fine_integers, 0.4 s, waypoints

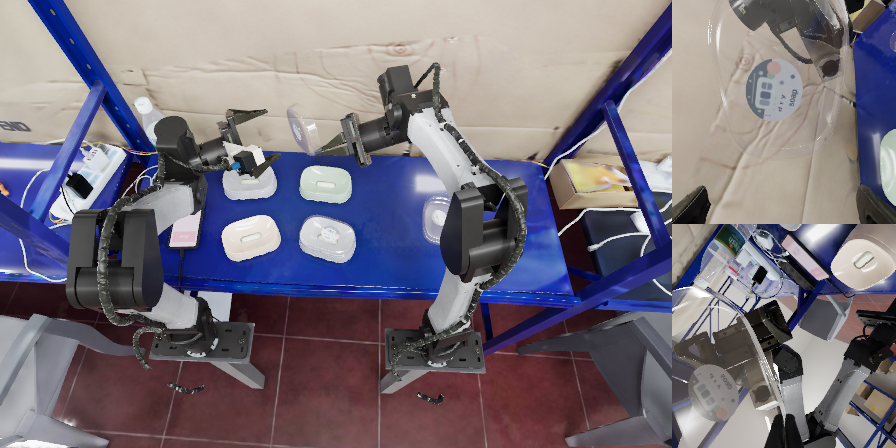R 319 9 256, -12 92 -36, -73 -33 -60, 3. L 368 120 244, 50 -87 -2, -45 -24 -86, 92. Camera -164 -28 848, 48 0 -88, 4 -100 2
31914,927,25643,-18630,7290,6626,319,36798,11960,24446,11273,-19219,21941,9240

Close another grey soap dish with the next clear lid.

31914,927,25643,-18630,7290,6626,0,39400,9165,23984,11137,-18731,22412,9318
